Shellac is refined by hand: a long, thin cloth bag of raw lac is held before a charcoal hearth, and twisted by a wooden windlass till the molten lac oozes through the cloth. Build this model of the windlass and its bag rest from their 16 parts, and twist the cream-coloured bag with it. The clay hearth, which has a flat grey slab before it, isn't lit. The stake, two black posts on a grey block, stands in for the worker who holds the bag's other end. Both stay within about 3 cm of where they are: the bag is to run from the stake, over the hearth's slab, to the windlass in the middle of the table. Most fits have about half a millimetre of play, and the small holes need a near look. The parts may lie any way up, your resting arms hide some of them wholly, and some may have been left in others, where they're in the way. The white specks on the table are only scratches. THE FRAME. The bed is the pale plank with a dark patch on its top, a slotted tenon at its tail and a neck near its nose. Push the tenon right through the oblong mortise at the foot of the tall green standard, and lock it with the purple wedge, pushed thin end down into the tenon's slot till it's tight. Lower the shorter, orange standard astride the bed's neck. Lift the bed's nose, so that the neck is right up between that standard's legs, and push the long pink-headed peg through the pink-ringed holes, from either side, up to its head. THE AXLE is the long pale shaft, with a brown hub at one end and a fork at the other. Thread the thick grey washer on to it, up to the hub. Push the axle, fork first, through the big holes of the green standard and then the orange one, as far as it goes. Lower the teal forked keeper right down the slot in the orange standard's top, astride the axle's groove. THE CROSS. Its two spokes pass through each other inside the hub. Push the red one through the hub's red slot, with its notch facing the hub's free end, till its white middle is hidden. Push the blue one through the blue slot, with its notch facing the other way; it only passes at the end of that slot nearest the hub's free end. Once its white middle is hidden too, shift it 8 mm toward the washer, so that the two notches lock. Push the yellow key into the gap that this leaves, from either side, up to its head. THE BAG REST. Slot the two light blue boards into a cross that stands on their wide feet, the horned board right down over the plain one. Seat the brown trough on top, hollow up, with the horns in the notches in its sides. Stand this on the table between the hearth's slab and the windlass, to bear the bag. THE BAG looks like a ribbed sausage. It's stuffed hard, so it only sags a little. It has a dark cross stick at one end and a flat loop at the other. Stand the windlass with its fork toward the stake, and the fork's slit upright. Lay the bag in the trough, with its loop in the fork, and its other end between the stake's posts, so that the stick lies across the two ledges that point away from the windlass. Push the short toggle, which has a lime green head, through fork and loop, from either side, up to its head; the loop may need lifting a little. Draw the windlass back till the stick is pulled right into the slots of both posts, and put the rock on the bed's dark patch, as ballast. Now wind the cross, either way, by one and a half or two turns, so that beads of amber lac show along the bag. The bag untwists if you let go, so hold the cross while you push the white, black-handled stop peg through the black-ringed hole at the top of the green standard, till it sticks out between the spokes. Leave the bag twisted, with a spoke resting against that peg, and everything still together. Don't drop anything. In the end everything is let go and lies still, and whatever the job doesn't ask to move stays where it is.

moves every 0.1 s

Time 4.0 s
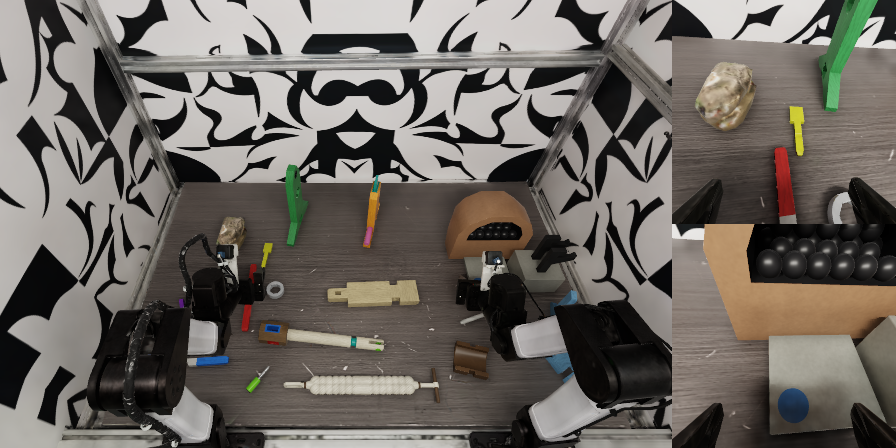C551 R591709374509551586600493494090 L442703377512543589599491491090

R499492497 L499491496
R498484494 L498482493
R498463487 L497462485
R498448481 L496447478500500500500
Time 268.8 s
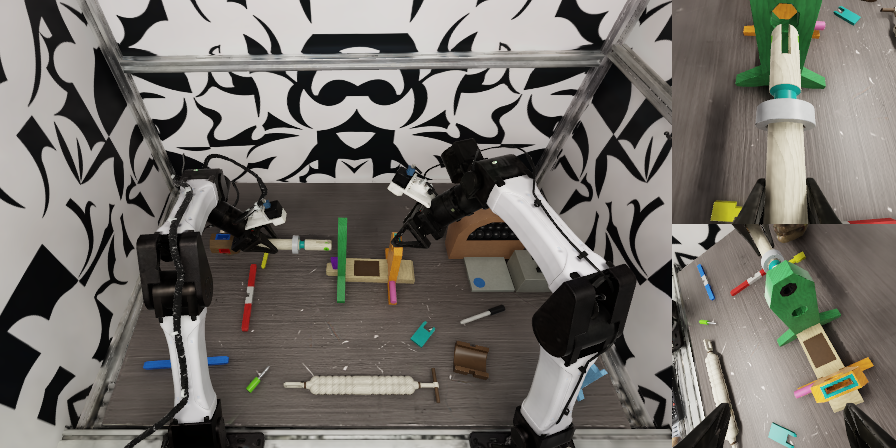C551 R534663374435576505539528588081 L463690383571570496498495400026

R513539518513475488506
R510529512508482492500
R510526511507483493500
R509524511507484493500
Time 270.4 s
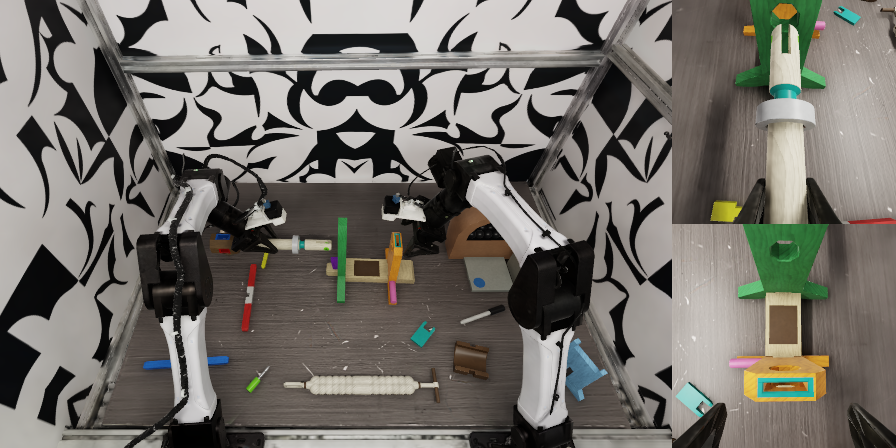C551 R540680384452588503503498600086 L463690383571570496498495400026

R502509502496499501500
R502509500496499501500
R502509500496499501500
R501509500496499501500
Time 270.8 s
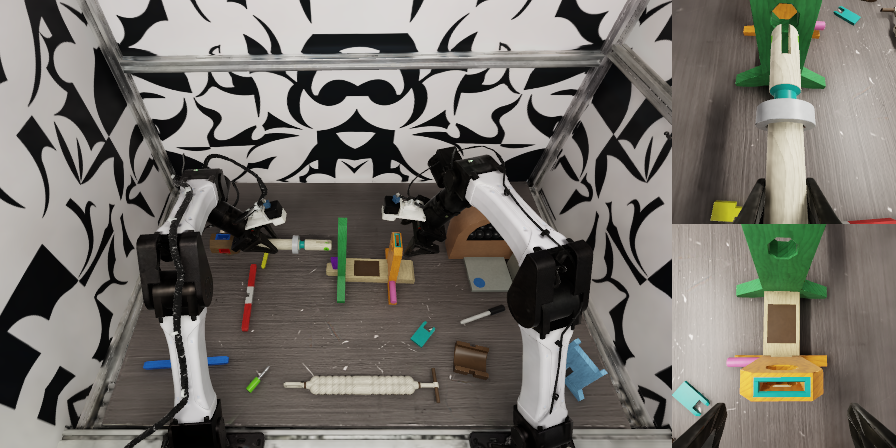C551 R540681385452588503502498600086 L463690383571570496498495400026

R501508500496500501500
R499504499497500501500
R498499498
R498497498
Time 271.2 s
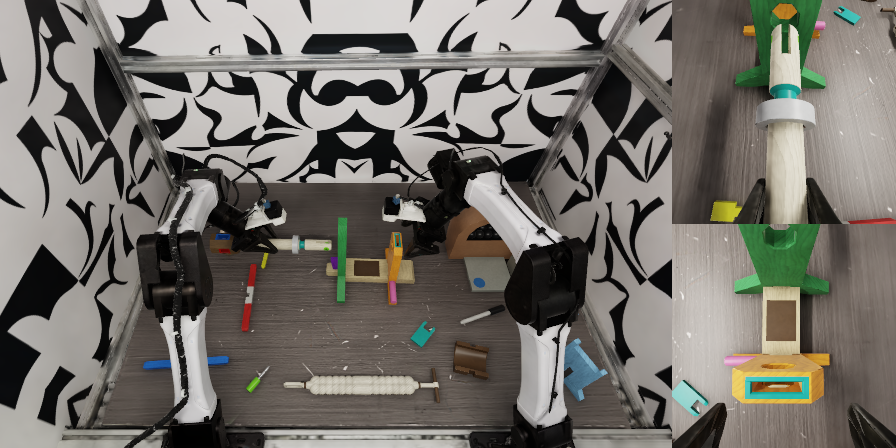C551 R541683385453588501503500600086 L463690383571570496498495400026

R498498498
R498499498
hold
hold
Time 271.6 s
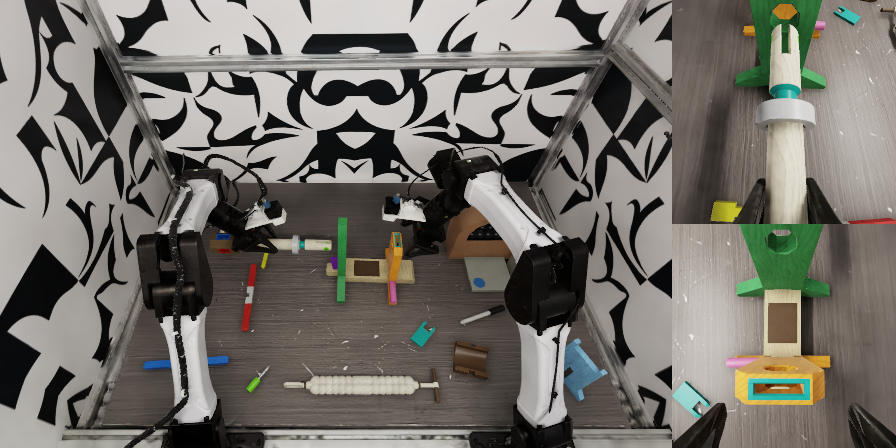C551 R540682385452588501502500600086 L463690383571570496498495400026

hold
R496504498
R493508497
R491513496
R490514496501500501500
R489510498
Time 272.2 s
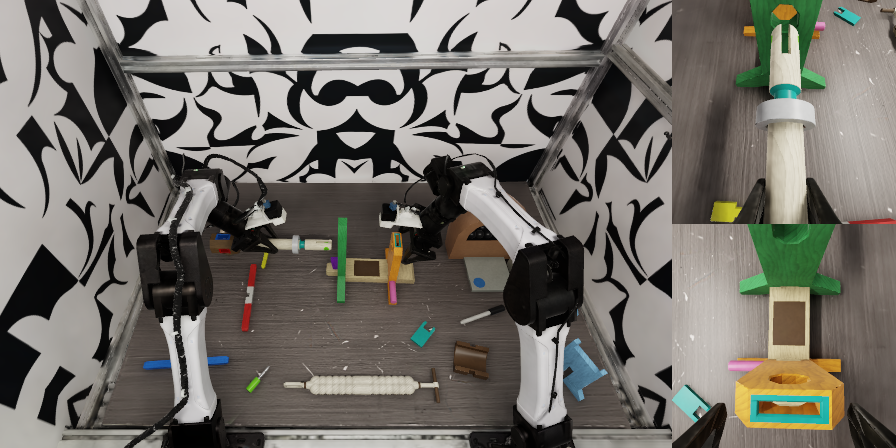C551 R539688383452588498501504600086 L463690383571570496498496400026

R491505500503501501500
R492499502504502502500
R493498501504502501500
R493499500503502501500
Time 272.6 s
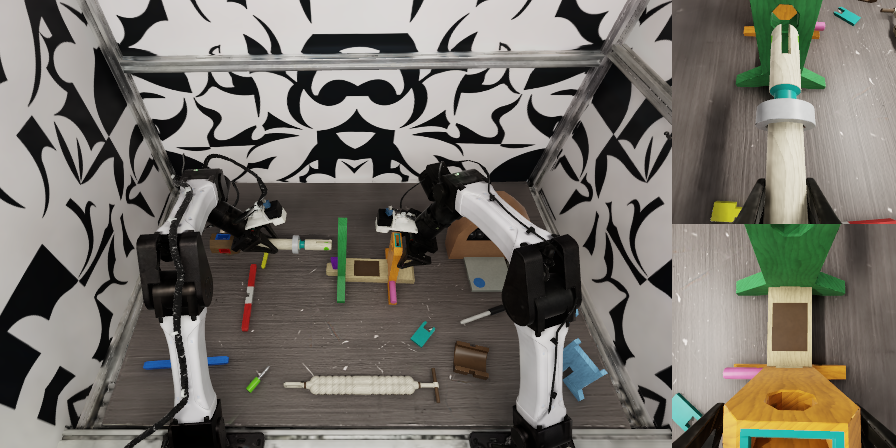C551 R537691383452588498502503600086 L463690383571570496498496400026

R493497501503501501500
R494496501503501501500
R496495500503501501500
R497495499
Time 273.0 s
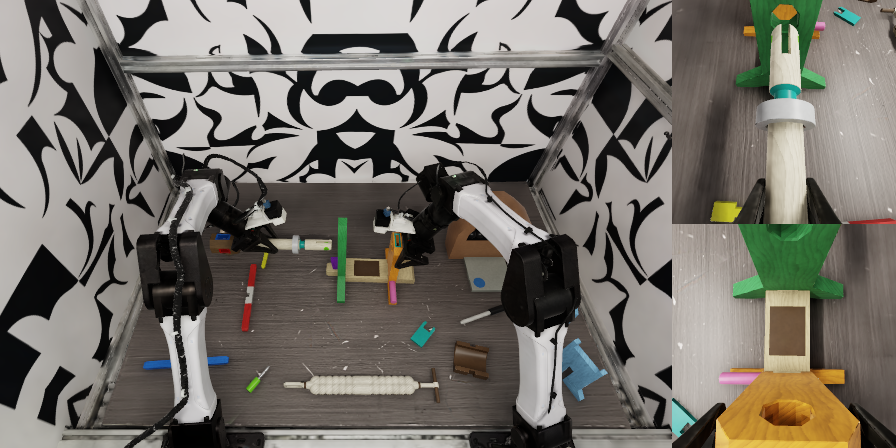C551 R536692384451587499502502600086 L463690383571570496498496400026

R497495498
R497494499
R497493498
R498493499
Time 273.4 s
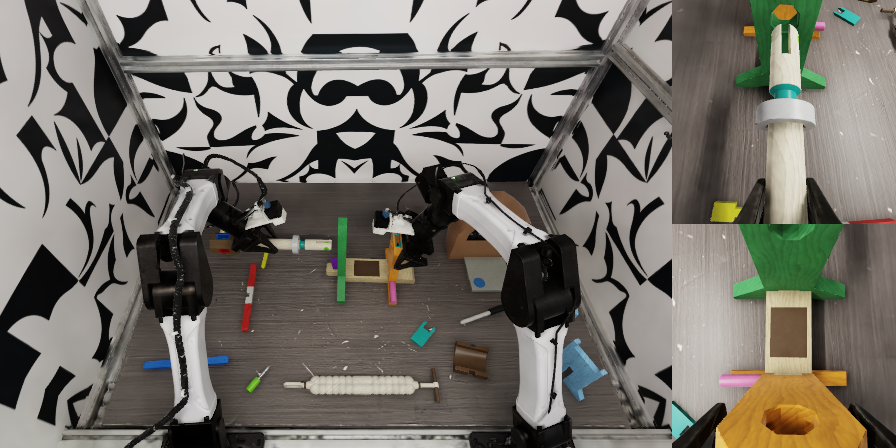C551 R535692383451587499502502600086 L463690383571570496498496400026

R499493500
R500495501
hold
R501502500
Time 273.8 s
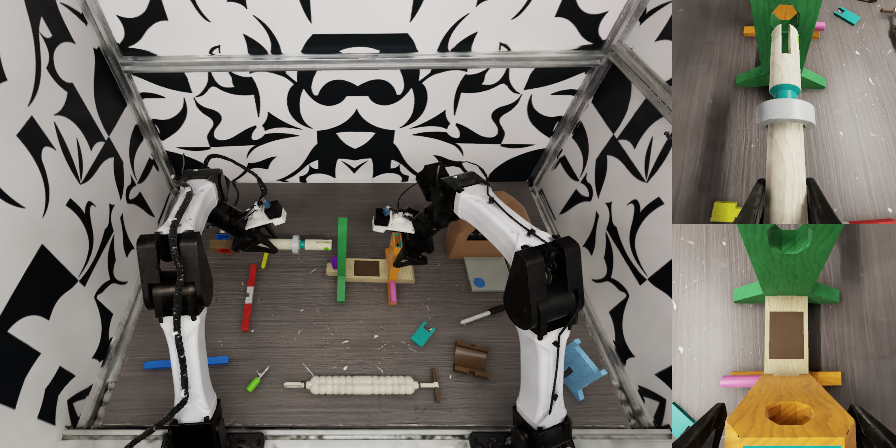C551 R535690383451587501503500600086 L463690383571570496498496400026

R501502499
R501502500
R501502500
R501501500500500499495
R501501500500500499495
R501501500500500499495
R501501500500500499495
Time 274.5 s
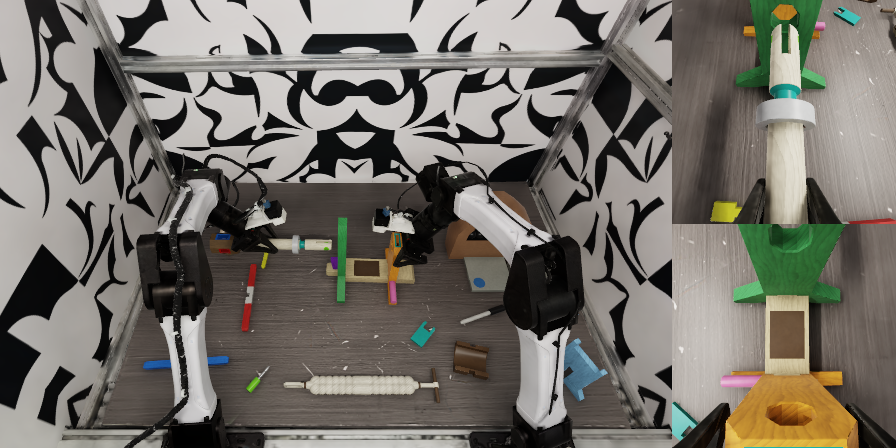C551 R535690383451587501503500600079 L463690383571570496498496400026

R501501500500500499495
R501501500500500500495
R500501500500500500495
R500501500500500500495
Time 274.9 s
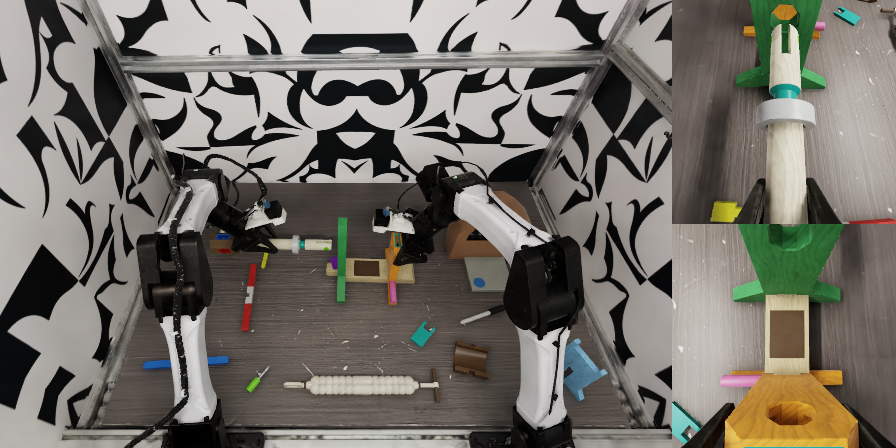C551 R535691383451587501503500600072 L463690383571570496498496400026

R500501500500500500495
R500500500500500500495
R500500499499500500495
R500500499499500500495
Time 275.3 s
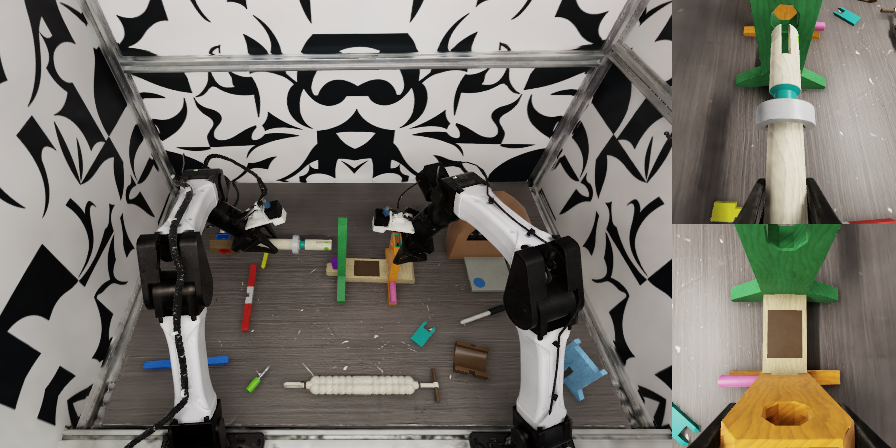C551 R535691384451587502503499600068 L463690383571570496498496400026

R500500499499500500495
R500500500500500500495
R500500500500500500508
hold
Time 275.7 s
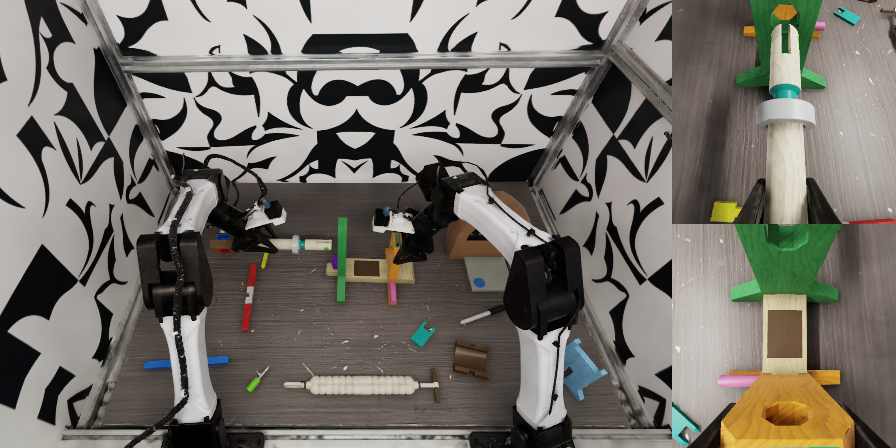C551 R535691384451587502503499600068 L463690383571570496498496400026

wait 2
L504499501
L508497501499501501490
L508497501
L506498501
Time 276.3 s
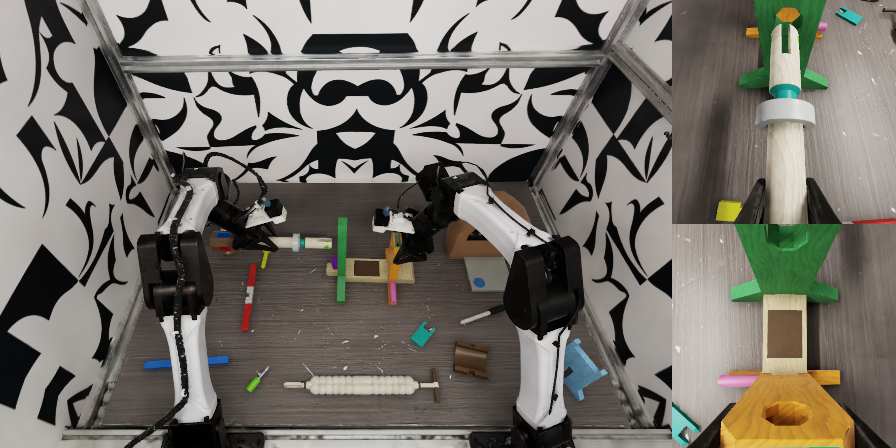C551 R535691384451587502503499600068 L463689384571570496498497400026

L506500498
L506500497
L506500498
L506500498
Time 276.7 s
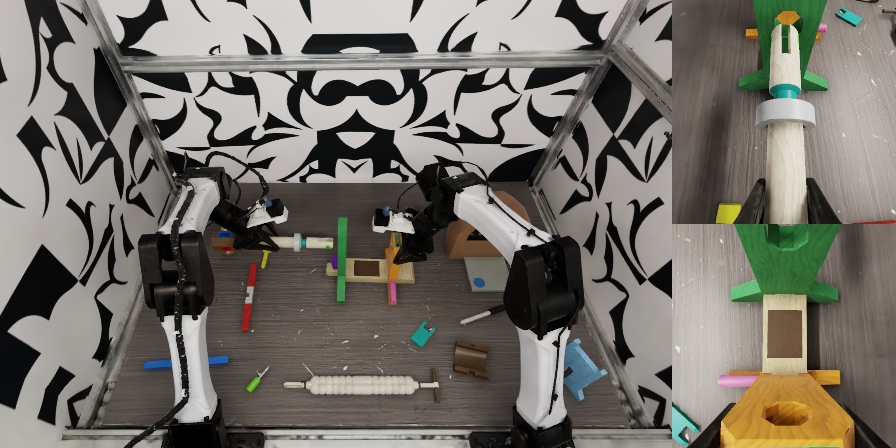C551 R535691384451587502503499600068 L464689384571570496498497400026

L506500498
L505500498
L505500498
L505500498
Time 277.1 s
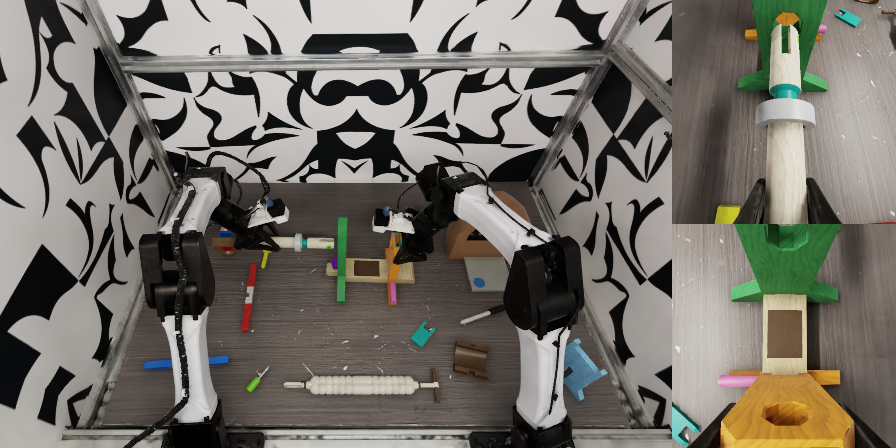C551 R535691384451587502503499600068 L465689384571570496498496400026

L506500498
L506500498
L504500499
L502500500
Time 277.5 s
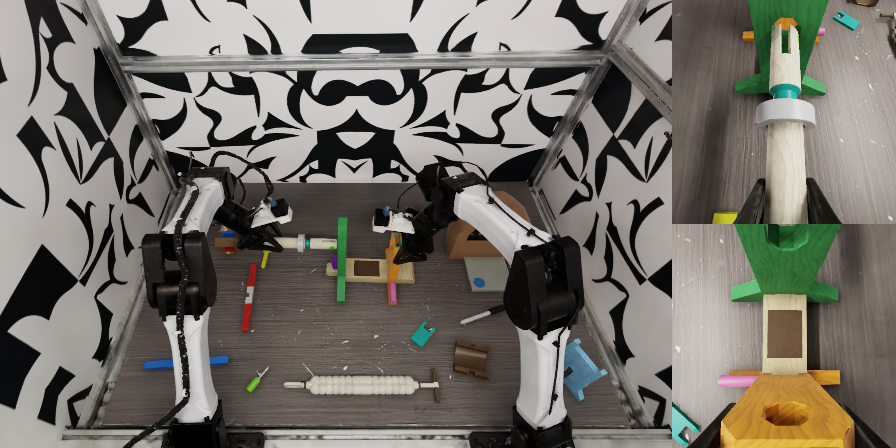C551 R535691384451587502503499600068 L466689384571570494498495400026

L502500500
L502500500
L505500500
L506500500
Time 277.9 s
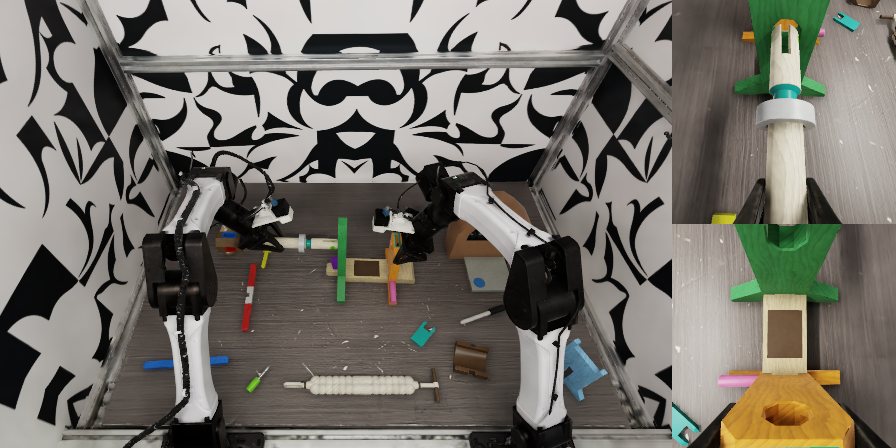C551 R535691384451587502503499600068 L467689384571570494498494400026

L508500500
L508500500
L508500500
L508500500
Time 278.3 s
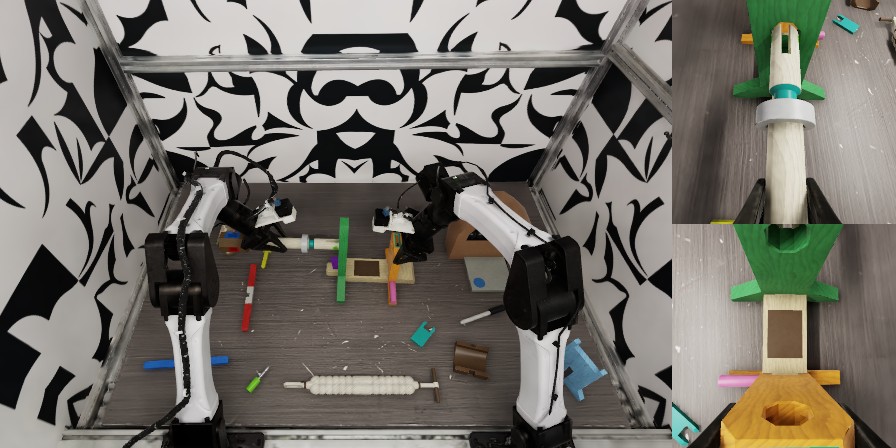C551 R535691384451587502503499600068 L469689384571570494498493400026

L508500500
L507500501
L505499502503500501490
L501499501503500502490
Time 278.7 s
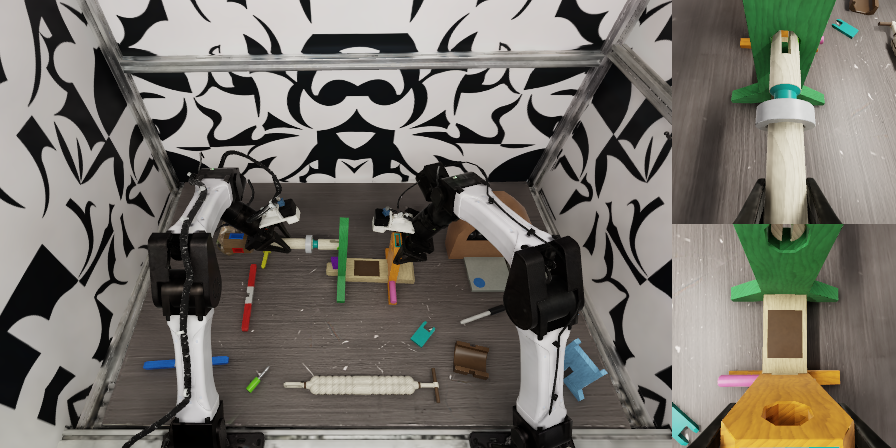C551 R535691384451587502503499600068 L471689383572569493497493400026

L499498501503499502490
L499498501503499502490
L498498501503500502490
L498498502503500502490
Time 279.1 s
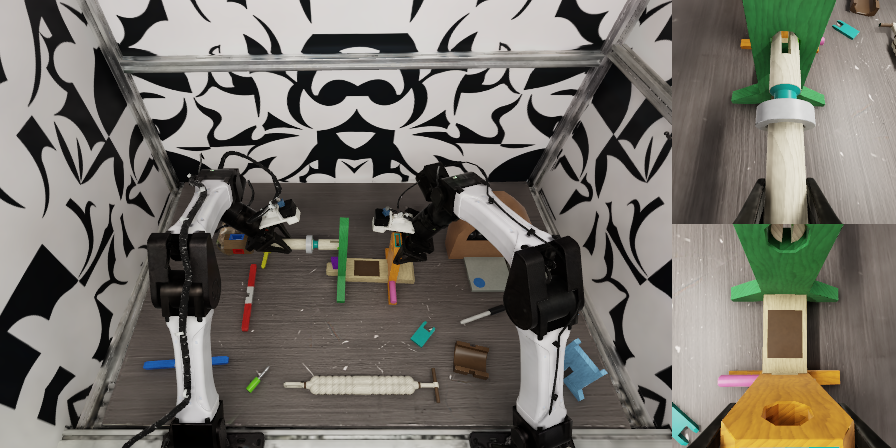C551 R535691384451587502503499600068 L471689383572569494498493400026

L498498502502500502490
L498498501502500502490
L498498501
L498499501
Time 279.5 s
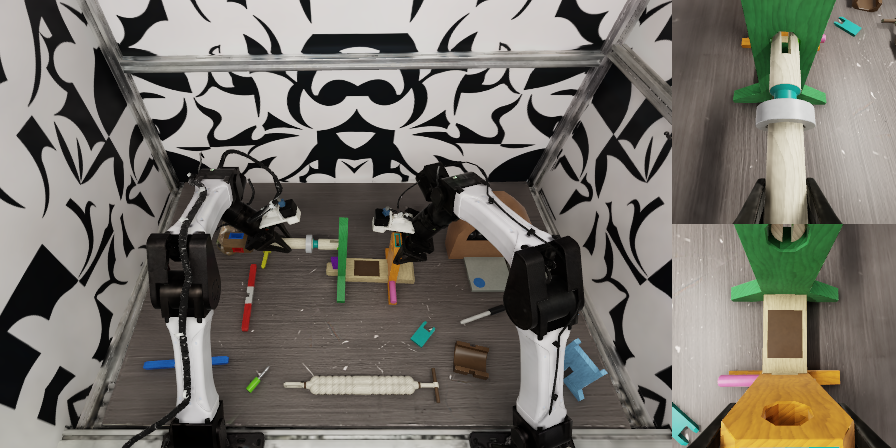C551 R535691384451587502503499600068 L471689383571570495498495400026

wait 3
L501499500
L503499500
L508499500
L513498500500500501490
L517499500
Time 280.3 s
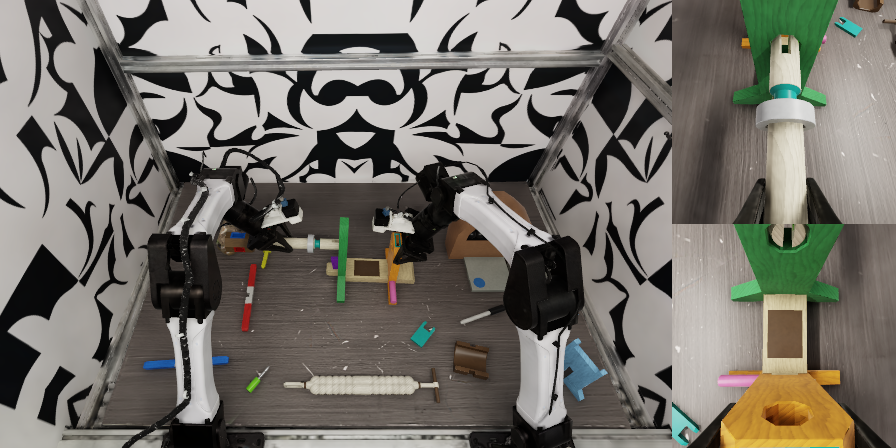C551 R535691384451587502503499600068 L473689383570571495498495400026

L519499500
L518500499
L517500499
L517500499
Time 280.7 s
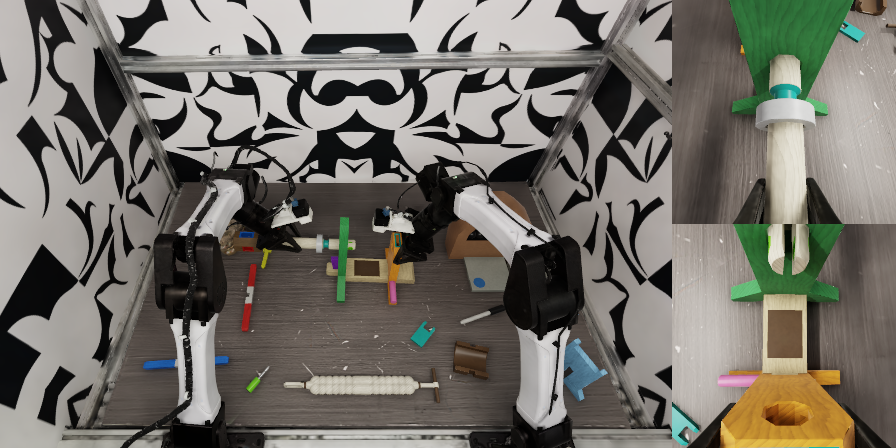C551 R535691384451587502503499600068 L478688383570572495498495400026

L519500499
L518500499501500499490
L516500500502500499490
L513500500505500499490
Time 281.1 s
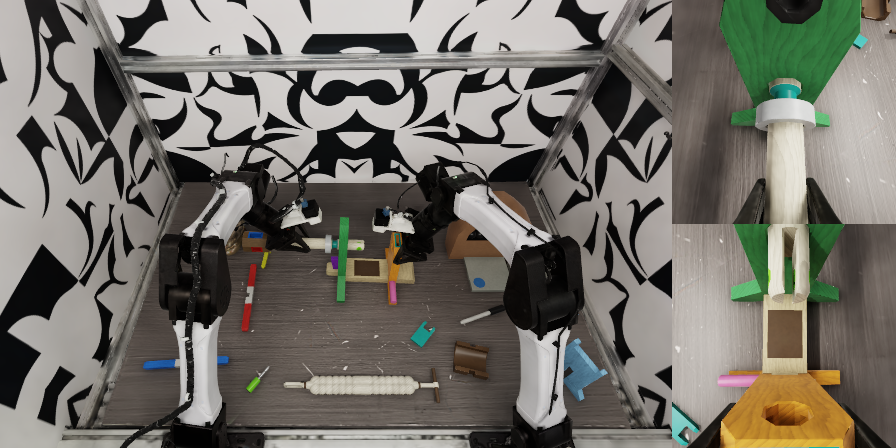C551 R535691384451587502503499600068 L483688383570572496498496400026

L511500501508500499490
L510500501510501499490
L510500502511501499490
L511500502511502499490
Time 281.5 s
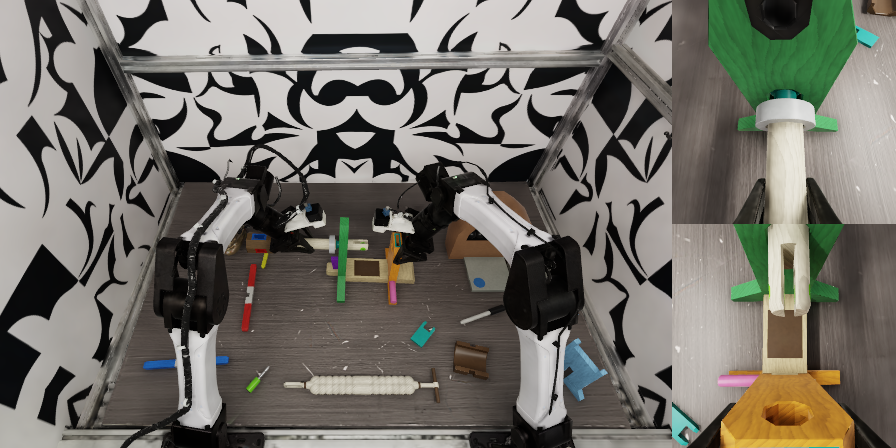C551 R535691384451587502503499600068 L485689383570572503499505400026

L512500502511502499490
L512500502511502499490
L512500501511502499490
L509500502512502499490
